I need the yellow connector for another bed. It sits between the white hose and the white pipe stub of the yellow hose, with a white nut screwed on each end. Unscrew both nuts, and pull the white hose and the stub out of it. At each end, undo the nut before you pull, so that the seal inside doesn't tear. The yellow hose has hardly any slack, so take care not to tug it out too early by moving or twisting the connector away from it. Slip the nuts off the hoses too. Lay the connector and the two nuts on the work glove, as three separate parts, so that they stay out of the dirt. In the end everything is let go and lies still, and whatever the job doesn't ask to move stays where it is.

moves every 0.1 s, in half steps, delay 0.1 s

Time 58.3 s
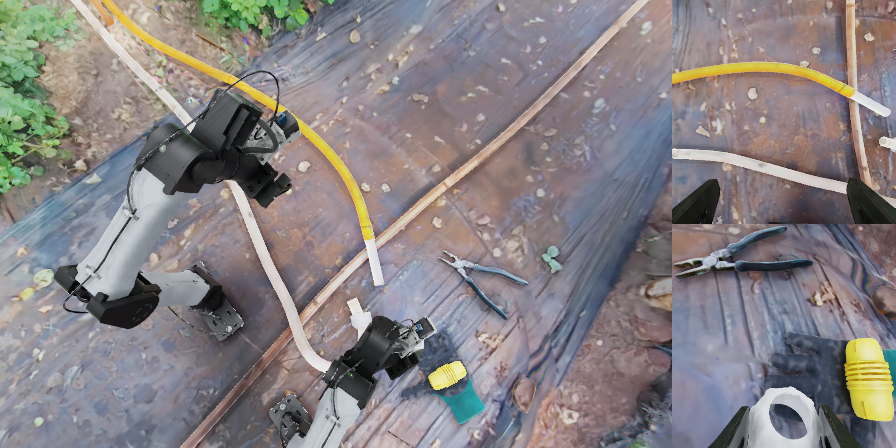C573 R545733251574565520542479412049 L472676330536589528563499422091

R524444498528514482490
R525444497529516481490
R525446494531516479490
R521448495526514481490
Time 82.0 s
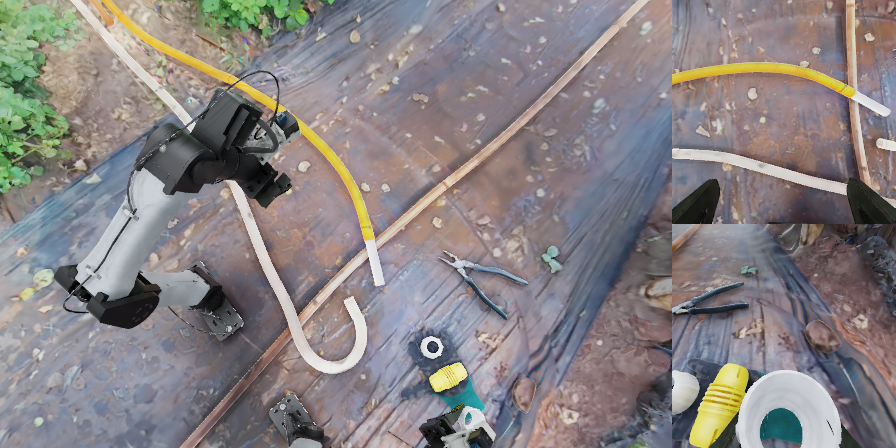C573 R568725214573545552558500418048 L472676330536589528563499422091

hold
hold
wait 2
R514520508493500496490
R527536518484500490490
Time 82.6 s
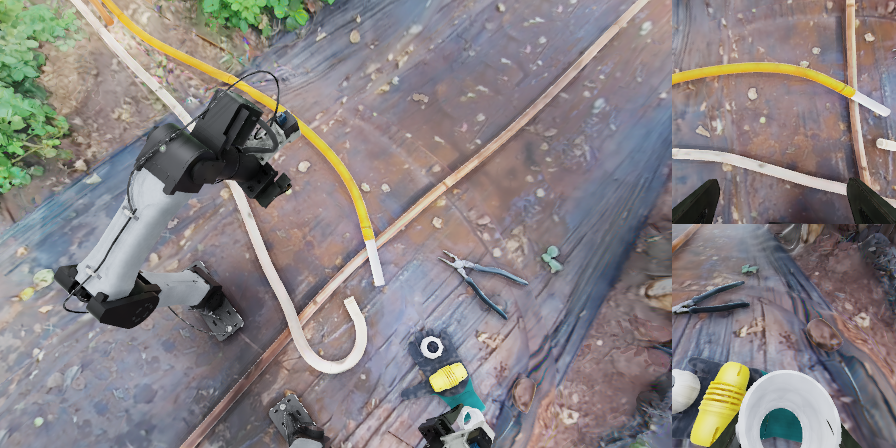C573 R569725214574543552558499419048 L472676330536589528563499422091

R520540514486502498490
R514546511484504499490
R520538505484504493490
R519544509483504495490
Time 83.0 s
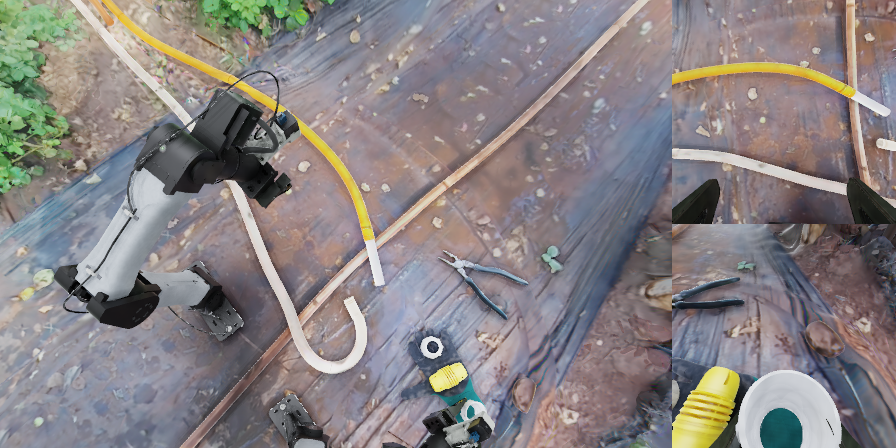C573 R573731217575542550558493419048 L472676330536589528563499422091

R510536504486504498490
R507528501487504499490
R507522498490502499490
R507524501493502499490
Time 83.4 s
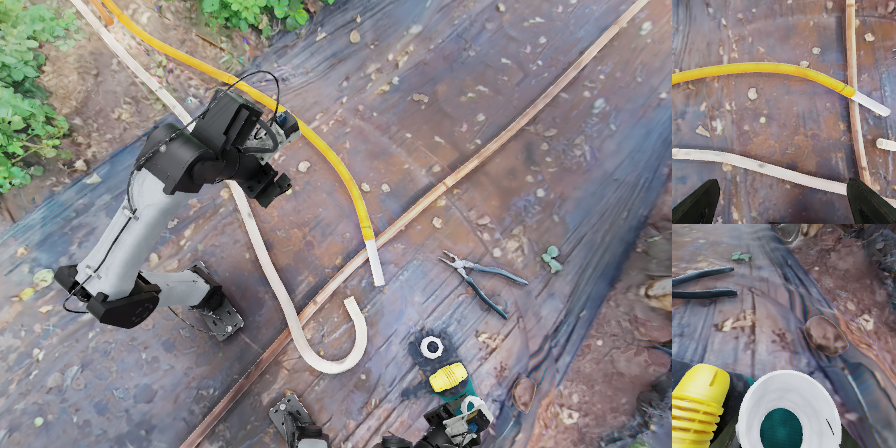C573 R574736218576544548557490419048 L472676330536589528563499422091

R506524503493500499490
R503520503494500500490
R500518503494500500490
R501516501493500499490
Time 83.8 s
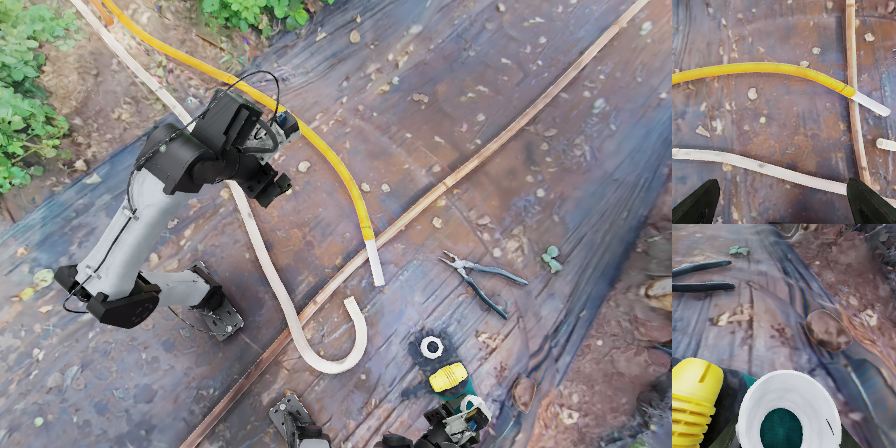C573 R574739218576544548557490419048 L472676330536589528563499422091

R501520501493500499490
R501514501493500499490
R500510503494500500490
R503504503493500499490
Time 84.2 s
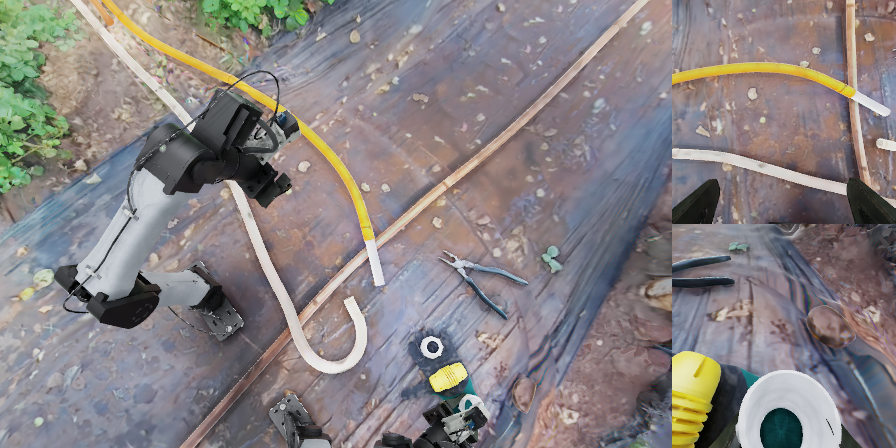C573 R574741218576544548557490419048 L472676330536589528563499422091

R503504503493500499490
R503504503493500499516
R503502503493500499516
R503502500496502499511
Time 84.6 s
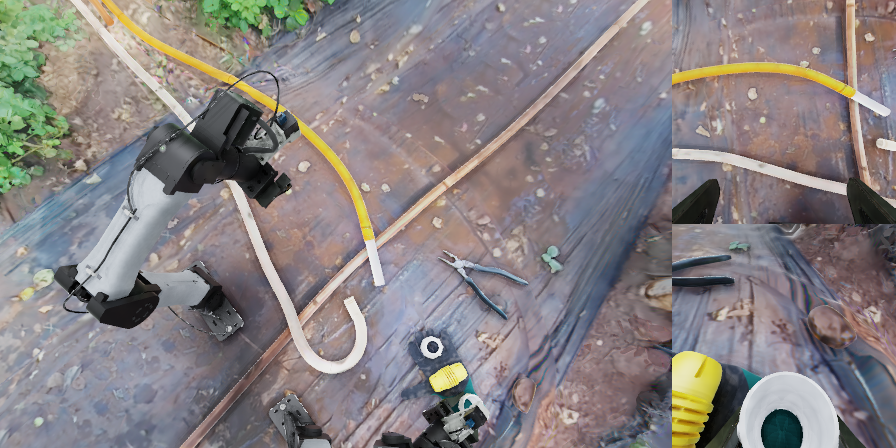C573 R574741218576544548558489419062 L472676330536589528563499422091

hold
hold
hold
hold
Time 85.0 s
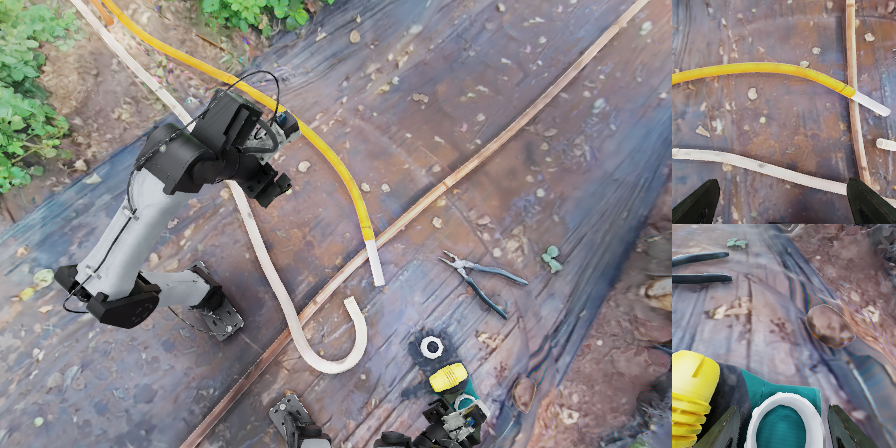C573 R574742218576545546557487419062 L472676330536589528563499422091

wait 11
R500492500500500497500
R500482500500500494500
R499464501500498489500
R499446501498498482500
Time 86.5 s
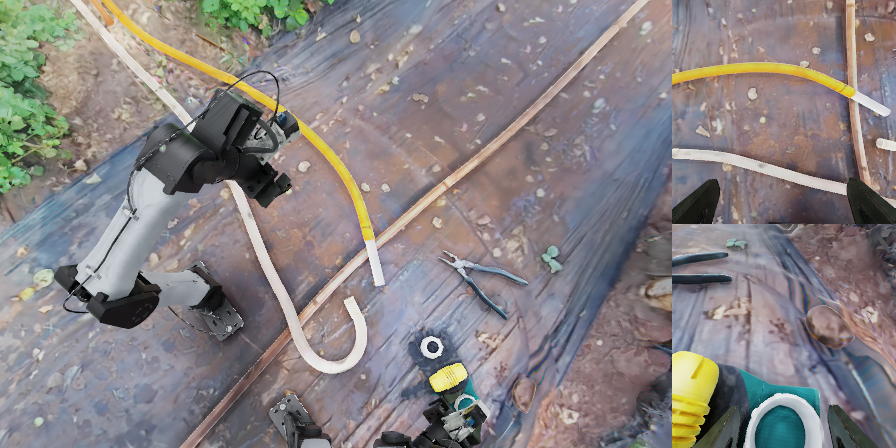C573 R574741218577544546557487419062 L472676330536589528563499422091

R501416501498500473500
R501400501498500468500
R501386501498500462500
R501382499498500462500
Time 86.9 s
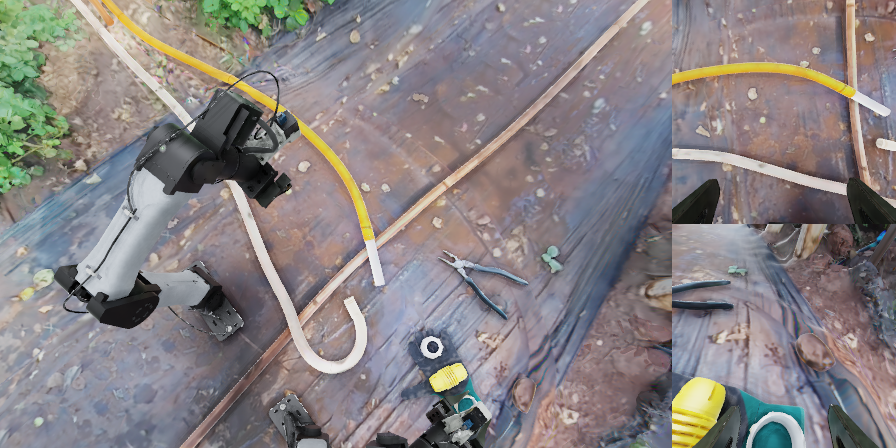C573 R575727218583532546554477419062 L472676330536589528563499422091

R497406497498500487529
R494426494496502513529
R494428489496502521514
R501406482495502514500
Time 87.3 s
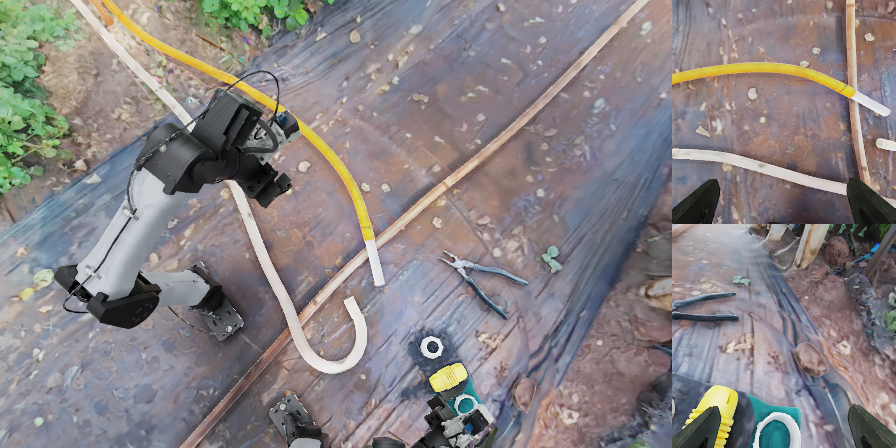C573 R572721218580538547556482419091 L472676330536589528563499422091

R495414476495502517500
R491424472493502519500
R488432472495502514500
R490436476496500510500
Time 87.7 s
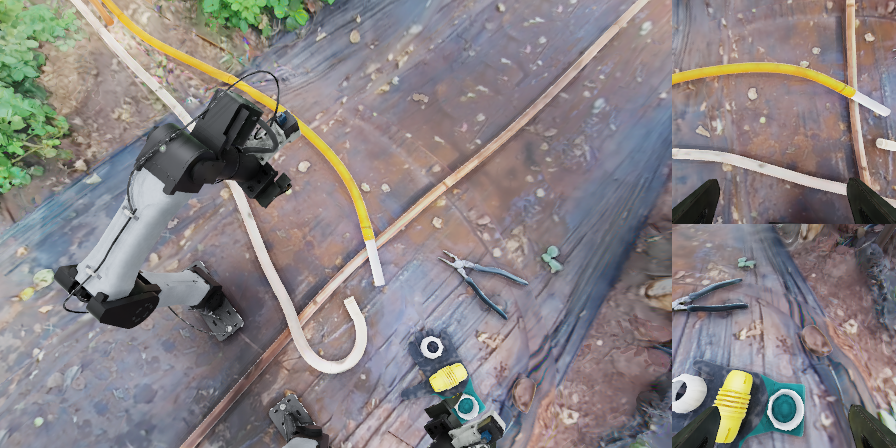C573 R567714215569557544558494419091 L472676330536589528563499422091

R491442478496500507500
R500448486
R500452489498498496500
R495458487499498501500
